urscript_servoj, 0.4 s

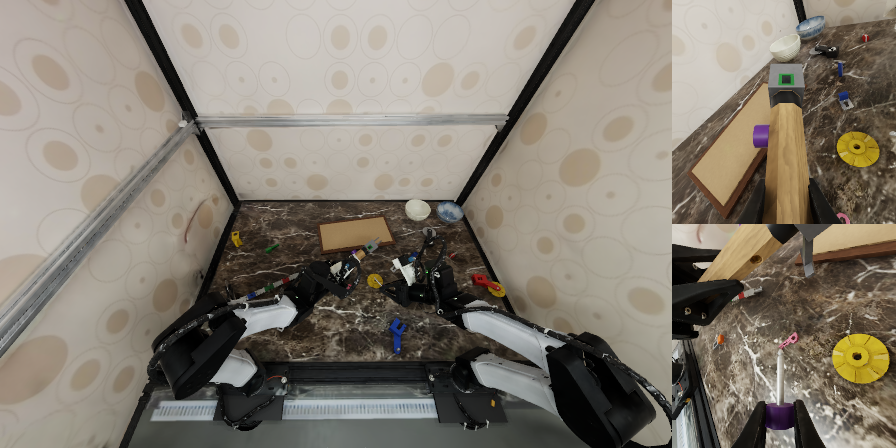R joints 21 69 22 7 -38 15, 238 -100 104, 34 80 -49, 53 -60 -60, 17. L joints -44 87 30 36 -2 23, 307 23 139, 70 -62 -35, -71 -60 -37, 28. Camera -55 64 799, 63 -1 -77, -1 -100 0
servoj([0.3678, 1.2067, 0.3823, 0.1294, -0.6685, 0.2616]) # right
rq_move(209) # right
servoj([-0.7604, 1.5160, 0.5206, 0.6317, -0.0402, 0.3982]) # left
rq_move(181) # left

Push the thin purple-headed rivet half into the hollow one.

servoj([0.4424, 1.3267, 0.4537, 0.3236, -0.6661, 0.3521]) # right
rq_move(255) # right
servoj([-0.7106, 1.4664, 0.4970, 0.5845, 0.0952, 0.3238]) # left
rq_move(255) # left
